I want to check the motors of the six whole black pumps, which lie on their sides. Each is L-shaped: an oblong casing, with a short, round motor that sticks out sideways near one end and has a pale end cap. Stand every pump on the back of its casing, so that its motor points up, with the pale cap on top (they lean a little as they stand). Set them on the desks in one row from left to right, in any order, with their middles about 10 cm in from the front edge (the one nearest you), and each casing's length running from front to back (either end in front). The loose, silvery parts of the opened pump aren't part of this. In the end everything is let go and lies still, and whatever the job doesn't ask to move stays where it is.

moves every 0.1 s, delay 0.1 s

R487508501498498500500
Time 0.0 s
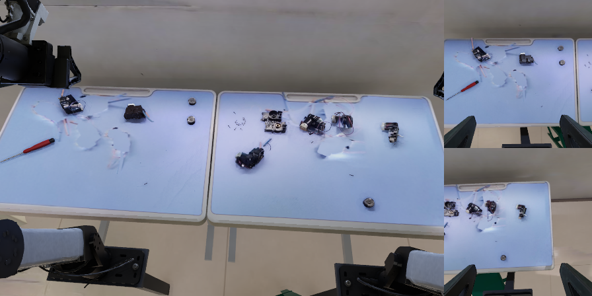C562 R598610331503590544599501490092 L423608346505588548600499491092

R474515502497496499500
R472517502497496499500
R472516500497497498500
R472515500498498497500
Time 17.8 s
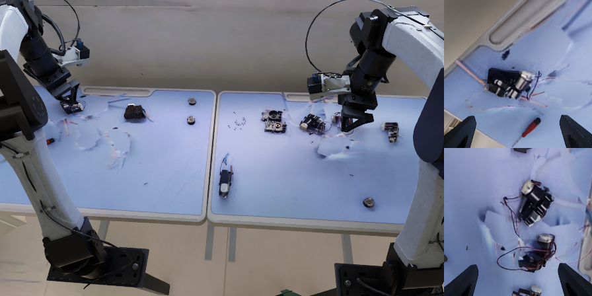C562 R571665356489598486514516598088 L389666381493600498574504433092

R510498509500498484500 L494506506496507504500
R509498510500498485500 L494507506497507503500
R509499508499498485500 L496508505496507503500
R509499509499498484500 L497507505496508503500
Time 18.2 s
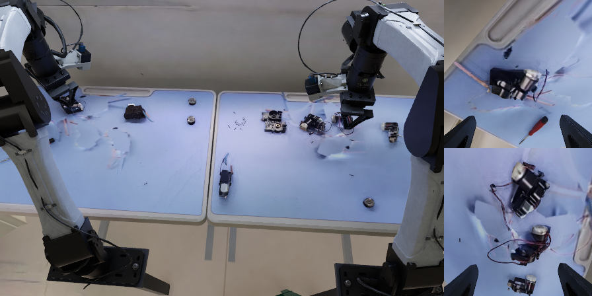C562 R574666358502599483515516598088 L387668382490599494570503429092

R508499508500498485500 L498506506496507503500
R507500507500497483500 L499507505495508504500
R507500506499497481500 L499507505495509504500
R505499506500498485500 L500505504496507504500
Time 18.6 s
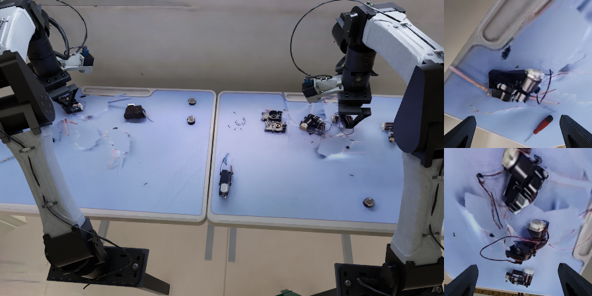C562 R575668359514597481516517597088 L386670382486599490566501424092

R504497505501498489500 L500503504498505502500
R504494504501499493500 L500501504499503502500
R503493504502498495500 L500500504
R501494504502498496500 L500501504
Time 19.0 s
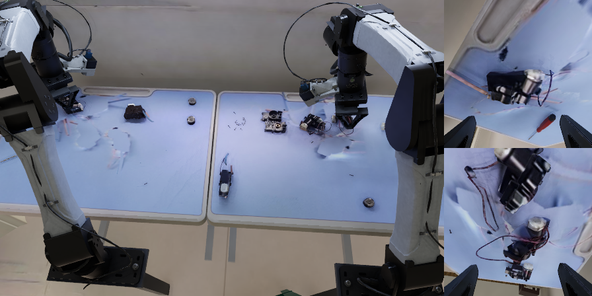C562 R576668360522595479518517597088 L386670382484598488563500422092

R501495504501498496500 L501502504
R500496503501498497500 L501502503
R500497502
hold
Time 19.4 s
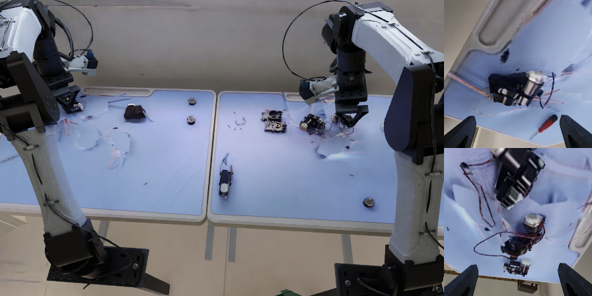C562 R576667361525595481517515597088 L386671383483598487561500421092

hold
hold
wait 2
R499510500499501499500 L500508500499501501500
R499519500498502498500 L499516500498501502500
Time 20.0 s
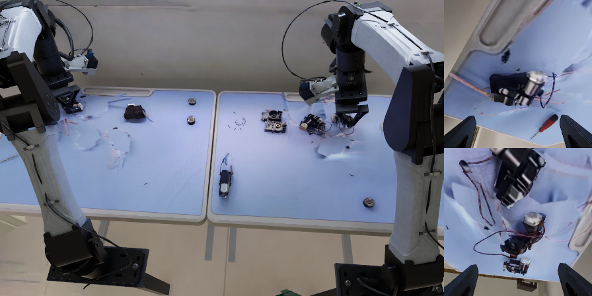C562 R577667361526595481517515597088 L386671383483598487561501421092

R500526499497503496500 L499523498497502503500
R501529498496503495500 L499530495495502504500
R502525496496504495500 L500528492494502504500
R502522496496504495500 L500524493494502504500
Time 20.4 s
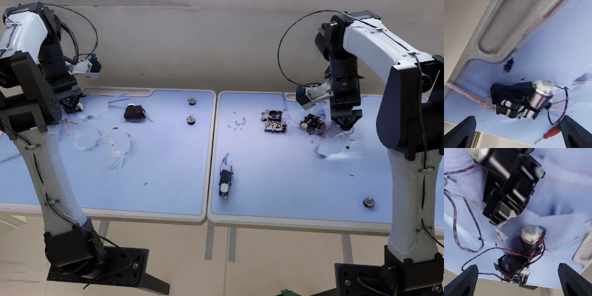C562 R576674361528593477519518597088 L386676384479597487560502420092

R502515497498503496500 L500517494495502503500
R502510498500502497500 L499513494496501502500
R501504499 L499510494
R501503498 L500509494
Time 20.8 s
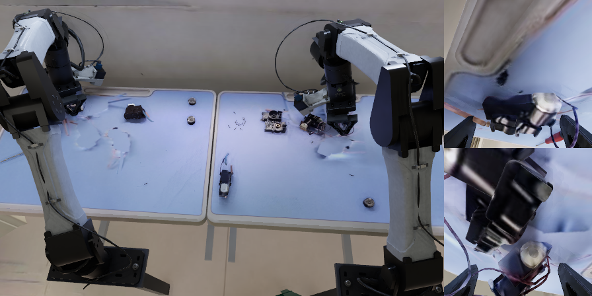C562 R576678361531592474522519596088 L385680384476596485558502419092

R501502497499501500494 L500508495498500500494
R501503497499501500494 L500508495498500500494
R501503497499501500488 L501507495498500499488
R501503497499501500488 L501507495498500499488
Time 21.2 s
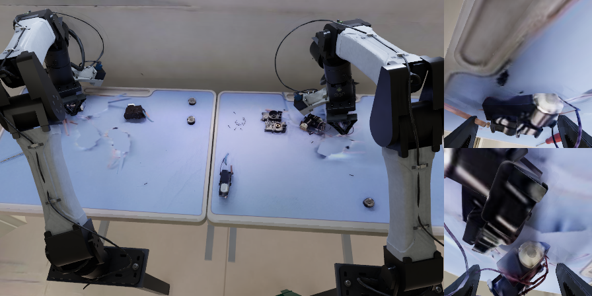C562 R577678361531592475522519596081 L385680384475596484558502419085

R501503497499501500488 L501505496499500499488
R501502497499500500488 L500503497499500500488
R501502497499500500488 L500501498500500500488
R501501499500500500488 L500499500500500500488
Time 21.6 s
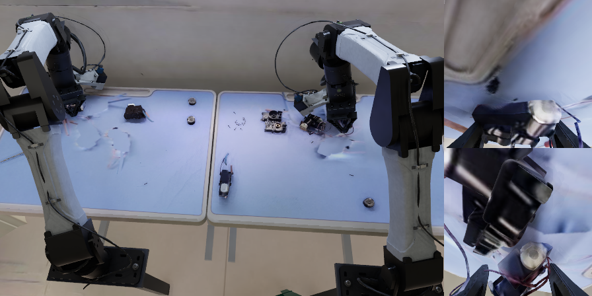C562 R577679360531591474523519595064 L386682382476595483558500418066

R500500500500500500488 L499498500500500500488
R500499500500500500488 L499497501501500500488
R500499500500500500488 L499497502501500500488
R500499500500500500488 L499497501501499500494
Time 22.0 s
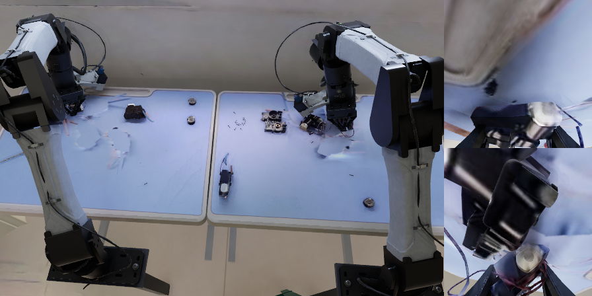C562 R577679360531591474523520595049 L386682382476595482558500418058

R500499500500500500488 L499497501501499500494
R500499500500500500494 L500497502501500500494
R500499500500500500494 L500497502501500500504
R500494500500500500494 L500492502
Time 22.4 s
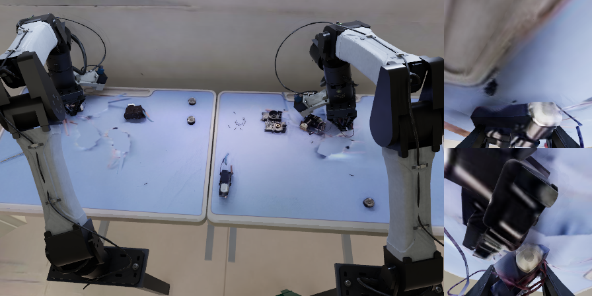C562 R577679360531591474523520595049 L386682382476595482558500418058

R500489500500500500504 L500487502
R499481501506502501500 L501479502505500496500
R497474504513504503500 L502473502509501491500
R494465502520506505500 L506465500512502486500
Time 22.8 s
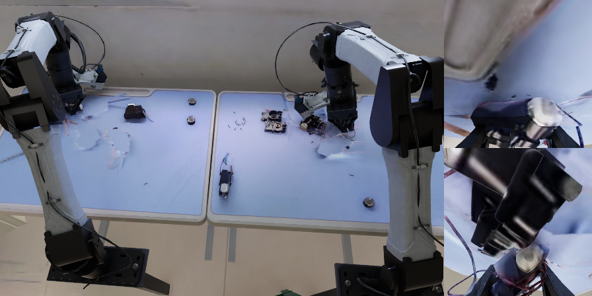C562 R577679359532591473523520595049 L386681382477596482557499418058

R491454500524508508500 L508456497515503481500
R491460500519506507500 L506464499513502485500
R492473500511504505500 L506477500509502490500
R494488500504502503500 L507490500505501494500
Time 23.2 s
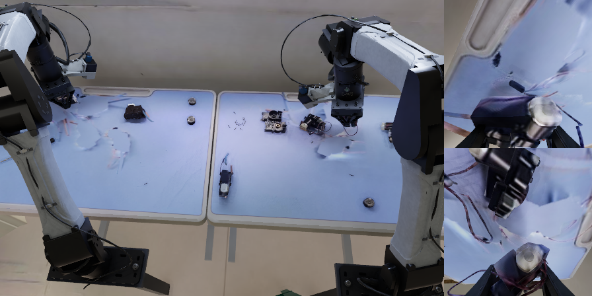C562 R576670359527596489528503596049 L387672382490599493556500417058

R495494500502501503500 L506495498502501496500
R494494501503500503500 L503493499502500497500
R494494501503500503500 L502492499503500498500
R495493500502500502500 L501492499
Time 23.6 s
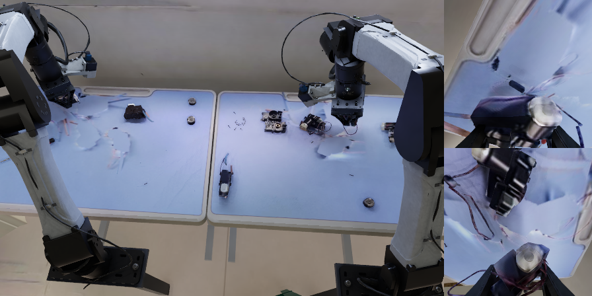C562 R576670359526596489529503596049 L388672382493600494555499417058

R497491501503500502500 L500492499
R498491502503500501500 L499494500
R499493501 L498498500
R500498501
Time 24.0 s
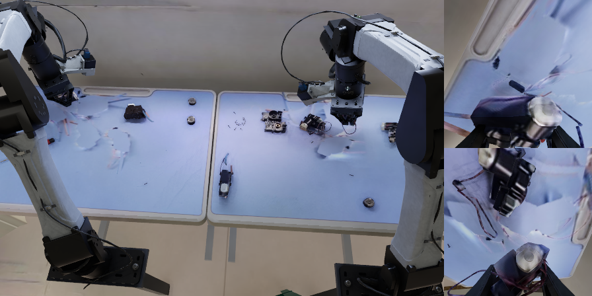C562 R575668359525597491530501596049 L389670382494600496555500417058

L499502499
L500502499
hold
hold
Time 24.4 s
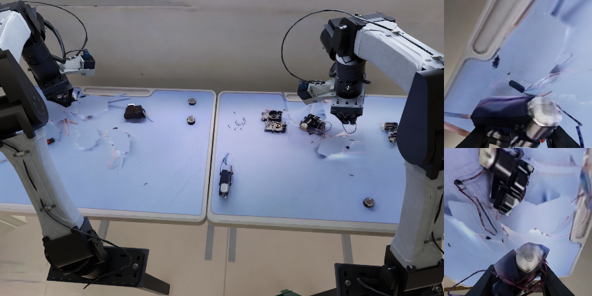C562 R575667359525597492530501596049 L388670381495600496556500417058

hold
R492499495501501503500 L513497492501502496500
R484496490503502506500 L525495484502503493500
R481495488503502507500 L529492483502504492500
R479493487504503509500 L534490485504505490500
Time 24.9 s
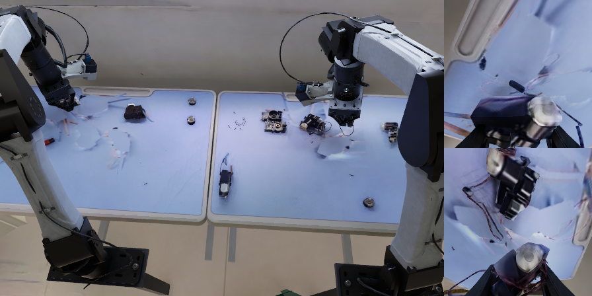C562 R572668357522597493530500595049 L391670377498600496555498417058

R478495486505503510500 L539493484504505489500
R479498484504503509500 L542497482503506489500
R477498484503504509500 L544498482503506488500
R476499484503504510500 L545498481503506487500
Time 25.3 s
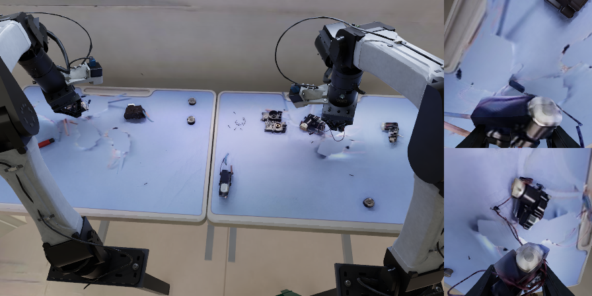C562 R565666353514599498532497595049 L400668370507600500552496415058

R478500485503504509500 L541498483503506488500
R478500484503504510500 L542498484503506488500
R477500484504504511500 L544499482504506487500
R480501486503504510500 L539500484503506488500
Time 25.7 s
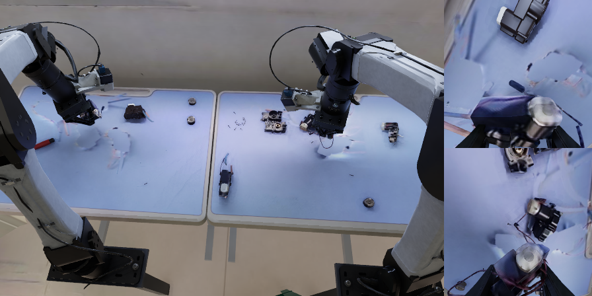C562 R558666349505600504535495594049 L411667363518598503548494412058

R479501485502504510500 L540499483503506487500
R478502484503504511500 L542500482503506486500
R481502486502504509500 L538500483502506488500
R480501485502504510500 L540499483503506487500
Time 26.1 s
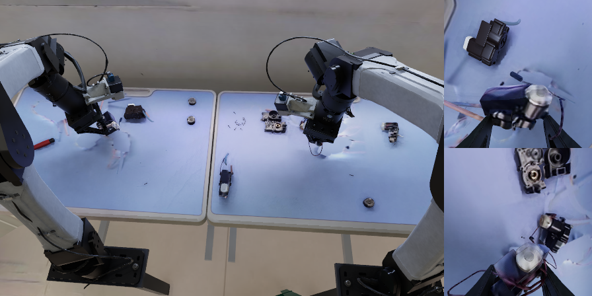C562 R551667345495599509538493592049 L422667357529596505543492410055

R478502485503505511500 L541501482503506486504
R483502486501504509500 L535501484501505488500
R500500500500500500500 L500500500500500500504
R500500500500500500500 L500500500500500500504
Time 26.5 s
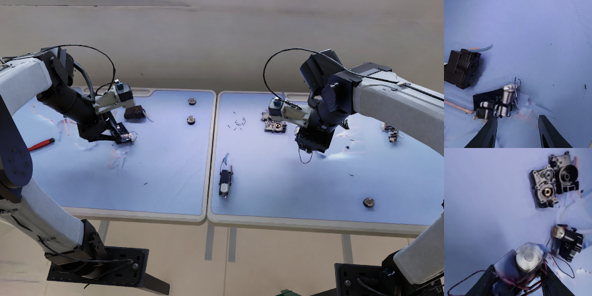C562 R545667342487598513541493591049 L431667351538592507539491408046

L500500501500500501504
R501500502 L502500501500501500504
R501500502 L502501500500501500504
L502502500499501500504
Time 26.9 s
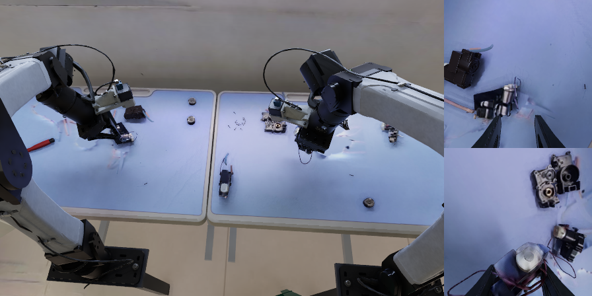C562 R545667341487598513541493591049 L430666351538592508539492408037

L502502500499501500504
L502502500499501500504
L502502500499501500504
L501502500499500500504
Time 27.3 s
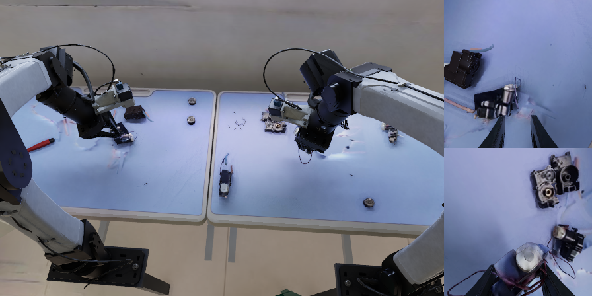C562 R545667341487598513541493591049 L430666351538592508539492408028

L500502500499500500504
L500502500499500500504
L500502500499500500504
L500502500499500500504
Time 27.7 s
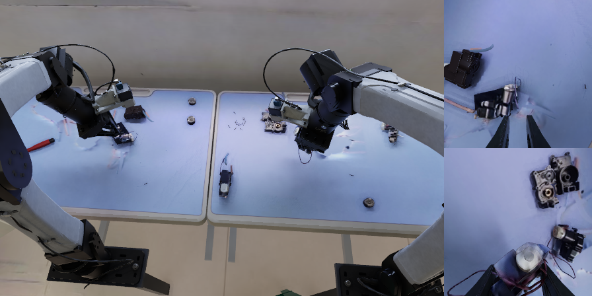C562 R545667341487598513541493591049 L430666351538592508539492408019

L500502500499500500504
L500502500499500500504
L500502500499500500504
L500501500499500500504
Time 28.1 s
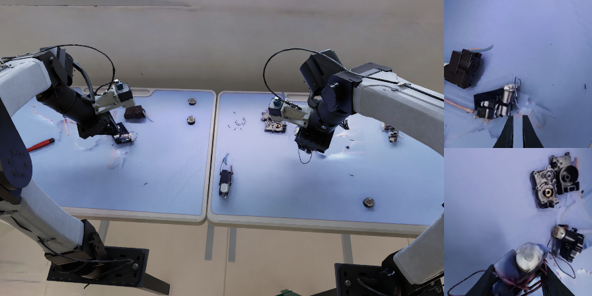C562 R545667341487598513541493591049 L430667351538592508539492408011

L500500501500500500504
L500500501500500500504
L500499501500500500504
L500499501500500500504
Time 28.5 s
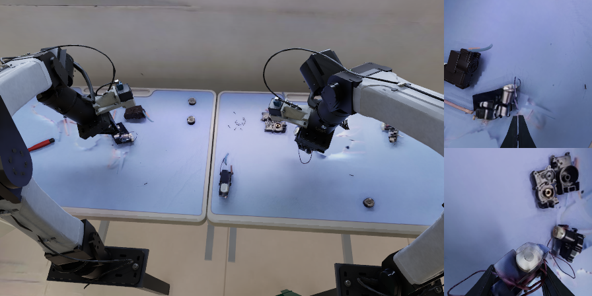C562 R545667341487598513541493591049 L430667351538592507539491408002

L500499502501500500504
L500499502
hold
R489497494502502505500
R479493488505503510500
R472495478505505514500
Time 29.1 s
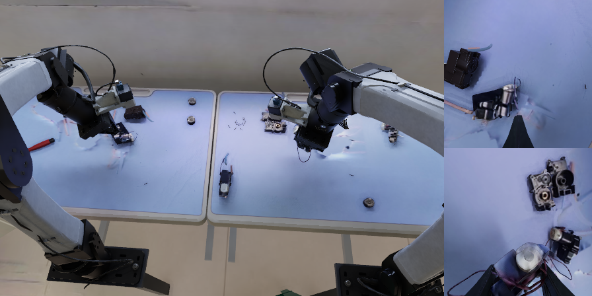C562 R544666343486598517541490591049 L430667351538592507539491408000

R467497471504505517500
R467502470503507518500
R469507469501507518500
R472510470500507518500
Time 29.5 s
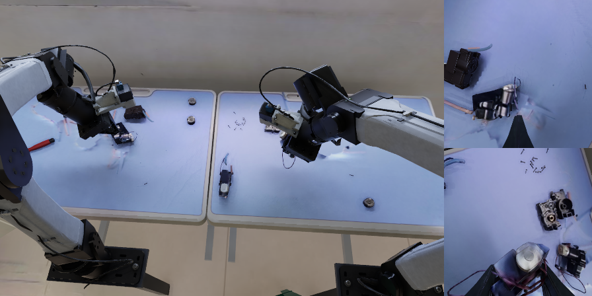C562 R534665338472591530545485588049 L430667351538592507539491408000

R474511472500507518500
R477512473500507518500
R479513473499507518500
R482515475499507518500
